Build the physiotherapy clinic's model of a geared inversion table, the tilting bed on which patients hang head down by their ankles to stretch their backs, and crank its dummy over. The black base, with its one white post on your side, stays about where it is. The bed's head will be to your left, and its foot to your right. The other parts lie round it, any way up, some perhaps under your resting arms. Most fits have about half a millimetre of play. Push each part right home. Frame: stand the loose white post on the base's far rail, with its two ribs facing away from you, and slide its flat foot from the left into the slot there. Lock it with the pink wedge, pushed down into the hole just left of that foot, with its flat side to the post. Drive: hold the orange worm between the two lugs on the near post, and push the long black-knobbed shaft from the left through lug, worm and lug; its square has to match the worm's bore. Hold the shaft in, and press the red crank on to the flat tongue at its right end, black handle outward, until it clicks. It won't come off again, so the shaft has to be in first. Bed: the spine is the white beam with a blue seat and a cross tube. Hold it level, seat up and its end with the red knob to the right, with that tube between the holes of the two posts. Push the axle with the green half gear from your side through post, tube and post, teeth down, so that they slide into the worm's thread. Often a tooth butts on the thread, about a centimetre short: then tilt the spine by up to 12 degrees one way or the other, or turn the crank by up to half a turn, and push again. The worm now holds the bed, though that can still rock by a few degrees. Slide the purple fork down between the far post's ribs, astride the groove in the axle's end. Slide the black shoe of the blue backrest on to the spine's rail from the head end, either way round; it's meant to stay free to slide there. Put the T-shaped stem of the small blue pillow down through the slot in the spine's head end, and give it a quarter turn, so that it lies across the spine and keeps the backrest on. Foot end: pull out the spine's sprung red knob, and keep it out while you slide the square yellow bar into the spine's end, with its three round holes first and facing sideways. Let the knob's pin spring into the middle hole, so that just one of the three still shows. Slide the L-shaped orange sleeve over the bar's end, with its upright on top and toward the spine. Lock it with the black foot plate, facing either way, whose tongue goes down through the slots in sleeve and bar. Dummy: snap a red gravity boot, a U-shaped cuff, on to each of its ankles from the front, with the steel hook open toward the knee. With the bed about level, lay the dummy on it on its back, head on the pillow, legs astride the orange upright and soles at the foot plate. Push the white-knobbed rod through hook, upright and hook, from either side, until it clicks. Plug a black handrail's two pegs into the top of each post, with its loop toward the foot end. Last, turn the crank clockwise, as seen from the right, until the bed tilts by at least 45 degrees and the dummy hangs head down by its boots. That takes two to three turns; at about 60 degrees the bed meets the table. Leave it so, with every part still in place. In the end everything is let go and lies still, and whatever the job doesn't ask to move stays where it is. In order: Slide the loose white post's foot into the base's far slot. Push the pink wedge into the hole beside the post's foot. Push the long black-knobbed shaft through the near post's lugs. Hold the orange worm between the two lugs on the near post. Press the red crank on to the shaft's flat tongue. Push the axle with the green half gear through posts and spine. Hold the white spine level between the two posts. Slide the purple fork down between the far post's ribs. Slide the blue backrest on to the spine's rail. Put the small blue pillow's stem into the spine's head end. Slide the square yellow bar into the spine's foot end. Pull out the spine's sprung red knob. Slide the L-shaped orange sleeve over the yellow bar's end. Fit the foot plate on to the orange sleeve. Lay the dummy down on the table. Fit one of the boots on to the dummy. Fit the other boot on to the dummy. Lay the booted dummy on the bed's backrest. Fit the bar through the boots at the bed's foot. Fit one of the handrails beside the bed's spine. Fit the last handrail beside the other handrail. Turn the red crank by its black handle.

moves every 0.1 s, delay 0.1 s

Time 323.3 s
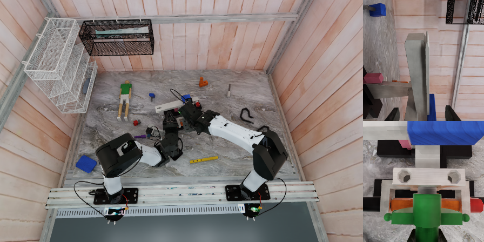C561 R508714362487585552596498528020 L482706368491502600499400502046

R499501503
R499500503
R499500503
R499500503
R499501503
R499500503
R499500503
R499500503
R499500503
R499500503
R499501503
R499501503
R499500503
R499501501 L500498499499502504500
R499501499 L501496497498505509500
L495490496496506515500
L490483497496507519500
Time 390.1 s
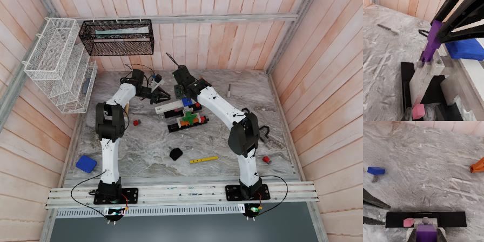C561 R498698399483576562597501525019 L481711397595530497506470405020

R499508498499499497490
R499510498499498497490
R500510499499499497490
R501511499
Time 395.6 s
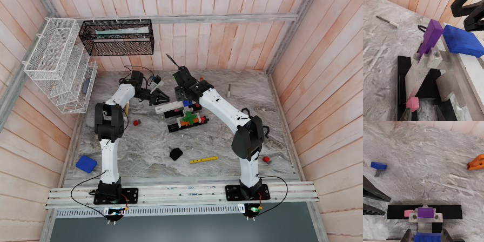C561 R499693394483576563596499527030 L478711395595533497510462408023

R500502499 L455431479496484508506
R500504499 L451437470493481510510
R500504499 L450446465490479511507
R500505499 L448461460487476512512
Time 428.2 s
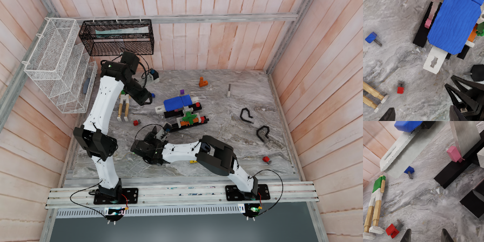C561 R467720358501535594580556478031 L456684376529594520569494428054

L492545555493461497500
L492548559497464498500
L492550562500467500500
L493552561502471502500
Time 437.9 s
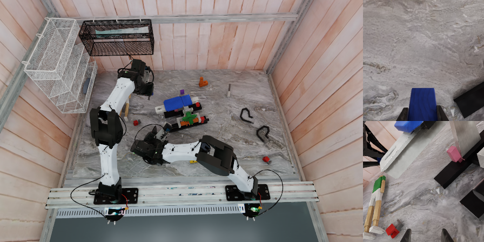C561 R467720358501535594580556478031 L452714407520590539597488478027

L514446484523513480490
L515446484525514479490
L516447483528516478490
L517447483529517478490
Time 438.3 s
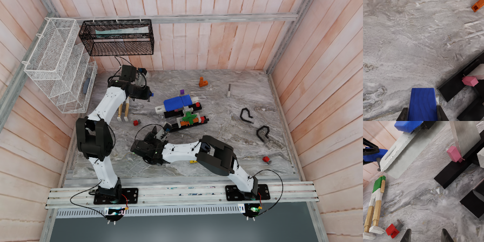C561 R467720358501535594580556478031 L453706399538579548591476467027

L519446482532519477490
L521445482535521476490
L521446479536522476490
L521445478536523476490
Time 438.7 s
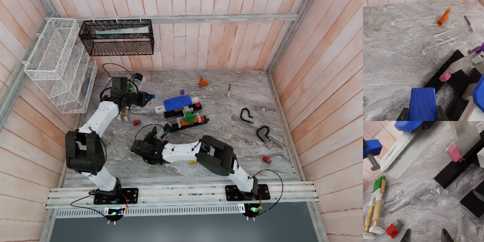C561 R467720358501535594580556478031 L456701391559559555580467450027

L520446477537525478490
L519447476538526480490
L518456475536526483490
L516464474535526485490
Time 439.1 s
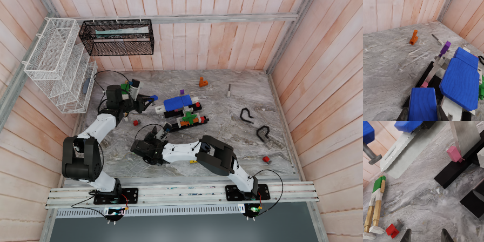C561 R467720358501535594580556478031 L460696385579532553562468428027

L514469475533525488490
L513476477531523491490
L511481479527520494490
L510484479525518495490
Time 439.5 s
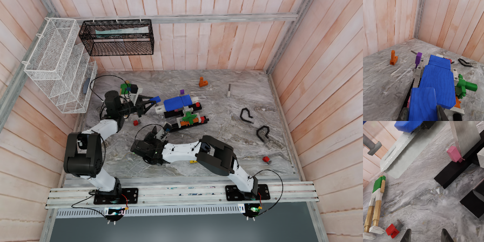C561 R467720358501535594580556478031 L464693380591510541542481411027

L511486480521516497490
L513490481518514498490
L508487488514509499490
L502485494510504499490
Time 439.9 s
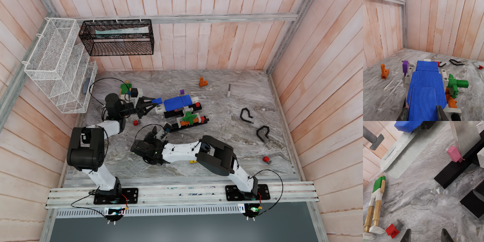C561 R467720358501535594580556478031 L466692377595502532532493405027

L501487496507503500490
L501489496505502500490
L501489496505502500490
L501489497505502500490
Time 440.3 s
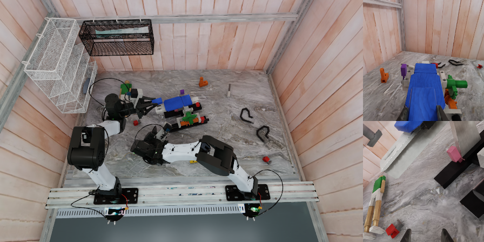C561 R467720358501535594580556478031 L467691377596500529529498404027

L501489497505502500490
L501489497505502500490
L501489497505502500490
L501489497505502500490
L501490497504502500490
L500491497504501500490
L500493497503501500490
L500493497503500500490
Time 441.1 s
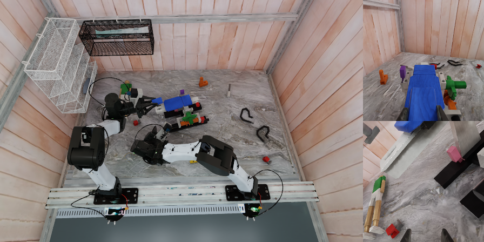C561 R467720358501535594580556478031 L467690376596500528528499404028

L500493498503500500490
L500493498503500500490
L500493498503500500490
L500493498
L500493498
L500493498
L500494498
L500495499
L500498499
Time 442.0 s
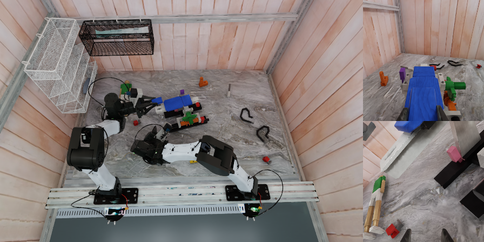C561 R467720358501535594580556478031 L467689376596499528528501404028

hold
hold
L500508500
L500518500499499501490
L499522501
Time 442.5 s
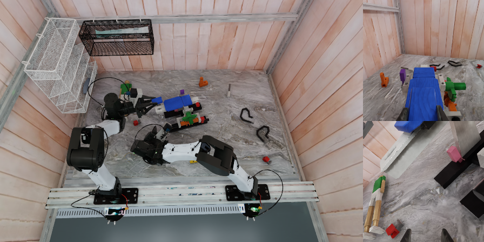C561 R467720358501535594580556478031 L467688376596499528528503404028

L498527501496498501490
L497529502495498501490
L497529501495497501490
L498524501496498500490
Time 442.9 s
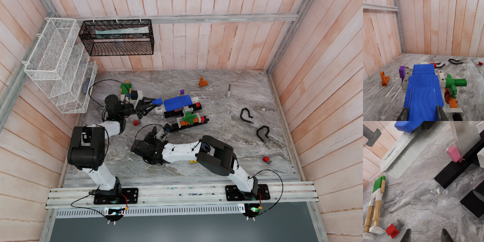C561 R467720358501535594580556478031 L467691375596499528528504404028

L499520501496498500490
L499516503496498500490
L499515502495498500490
L499510502495499500490
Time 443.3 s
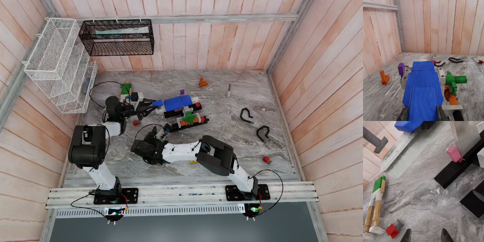C561 R467720358501535594580556478031 L467693375596499528528505404028

L500506502495500500490
L500506502495500500490
L500506502496500500490
L499506503496499500490
L499506503496499500490
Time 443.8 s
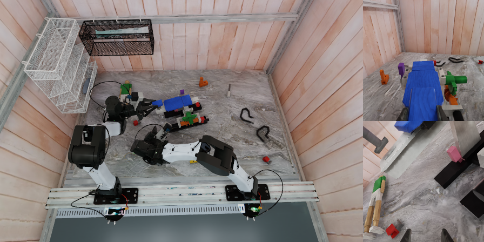C561 R467720358501535594580556478031 L467693375596499528528504404028

L500506502496499500490
L500506502496500500490
L500506502496500500490
L499506502496499500490
L499506502496499500490
L499506502496499500490
L500506502496499500490
L500506502496500500490
L500506502496500500490
L500508500497500500490
L500511498497501501490
L499512499496501501490
L498514500495501501490
L498514500494501501490
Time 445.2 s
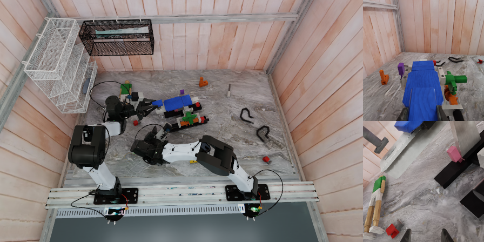C561 R467720358501535594580556478031 L467693375596500527527505404028

L498513501494500501490
L498512502495500501490
L498511502495500500490
L499506503496499500490
